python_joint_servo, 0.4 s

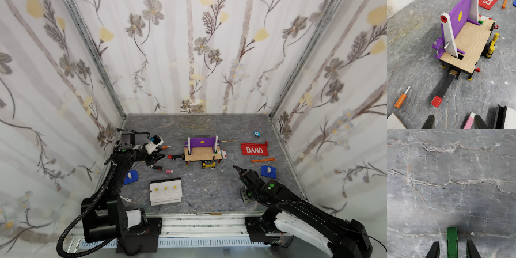R joints 40 48 27 -53 8 27, 134 -221 49, 27 5 -96, 21 -98 1, 26. L joints 8 74 51 -35 50 51, 304 218 176, 42 -71 -57, -86 -51 0, 37. Camera -127 63 893, 64 -2 -77, -1 -100 1
right.servo_j([0.700, 0.841, 0.472, -0.930, 0.138, 0.474])
right.gripper.move(0.026)
left.servo_j([0.136, 1.286, 0.893, -0.619, 0.866, 0.883])
left.gripper.move(0.037)

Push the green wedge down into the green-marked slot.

right.servo_j([0.699, 0.836, 0.460, -0.924, 0.122, 0.465])
left.gripper.move(0.038)
